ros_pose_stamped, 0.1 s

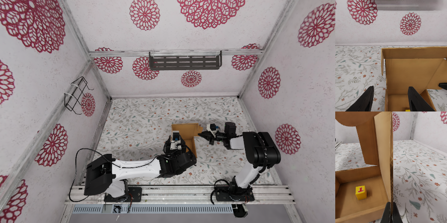R 322 -153 103, 26 95 -16, 96 -26 1, 2. L 237 13 217, 98 -1 -21, -1 -100 -1, 51. Camera -126 41 891, 63 1 -78, -1 -100 -2
right_pose: {position: {x: 0.3217, y: -0.1526, z: 0.1026}, orientation: {x: -0.603, y: -0.465, z: -0.518, w: 0.390}}
right_gripper: {position: 0.0023}
left_pose: {position: {x: 0.2369, y: 0.0133, z: 0.2174}, orientation: {x: -0.778, y: 0.009, z: -0.628, w: 0.002}}
left_gripper: {position: 0.0510}

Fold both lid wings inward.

right_pose: {position: {x: 0.3208, y: -0.1507, z: 0.1028}, orientation: {x: -0.602, y: -0.466, z: -0.519, w: 0.389}}
right_gripper: {position: 0.0000}
left_pose: {position: {x: 0.2358, y: 0.0337, z: 0.2258}, orientation: {x: -0.769, y: 0.047, z: -0.638, w: 0.010}}
left_gripper: {position: 0.0518}
